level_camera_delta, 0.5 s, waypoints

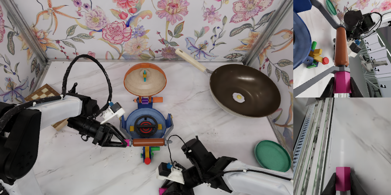R 76 678 86, -73 63 -27, -3 36 93, 22. L -70 570 216, 91 22 -36, 0 -85 -52, 25. Camera 696, 1 81 58, 100 -1 0

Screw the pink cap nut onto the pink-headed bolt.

R503493497500500498496 L500500500500500500496
